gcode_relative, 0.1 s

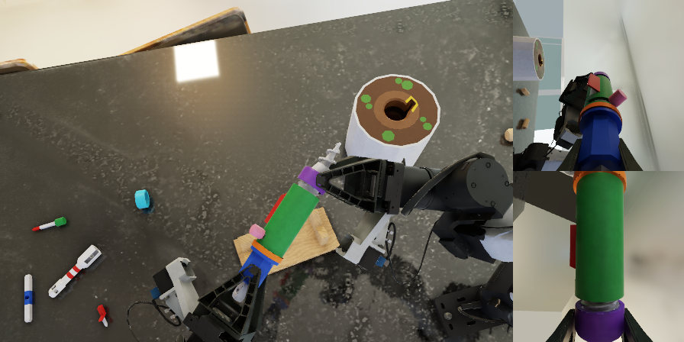R 198 -78 311, 23 93 30, -50 -15 85, 39. L 106 34 279, 64 -73 23, -8 24 97, 30. Camera 5 8 844, 39 -2 -92, -24 -97 -8

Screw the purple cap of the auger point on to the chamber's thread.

T1 G91 G1 X0.0 Y0.0 Z0.0 A0.0 B0.0 C-0.2 S0.0
T2 G91 G1 X0.3 Y-0.3 Z0.3 A5.0 B-5.9 C1.6 S0.0
